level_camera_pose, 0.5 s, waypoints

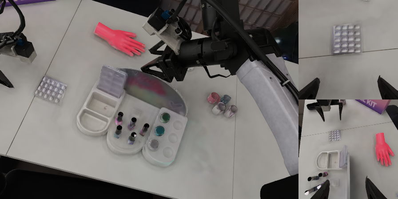R 111 496 378, -68 69 26, 37 1 93, 55. L -217 658 409, 52 83 -19, -31 -3 -95, 91. Camera 711, 19 86 47, 98 -21 0
R528624345432569526537501593055 L446664352552583481469497405091

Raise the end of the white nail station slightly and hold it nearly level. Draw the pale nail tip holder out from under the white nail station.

R528623344433569527537500593055 L448661353556581483470500405092
